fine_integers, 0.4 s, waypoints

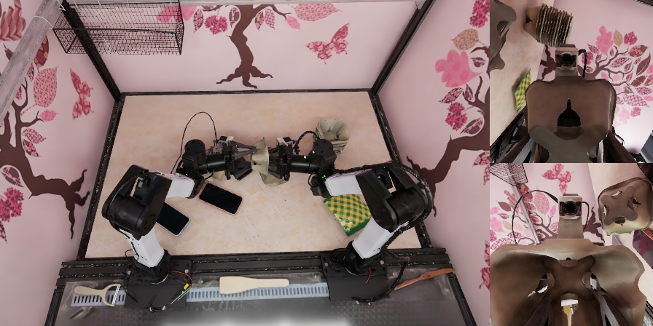R 298 -30 172, 17 99 -4, -27 1 -96, 43. L 310 4 174, 16 -99 -5, 29 0 96, 59. Camera -126 47 917, 49 -2 -87, -4 -100 0
29823,-3037,17223,-15722,3473,792,4295,30958,399,17444,15779,3624,-945,5880

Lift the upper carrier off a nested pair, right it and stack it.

30727,-2828,17663,-15629,3759,634,4398,30909,312,17640,15713,3526,-869,5522
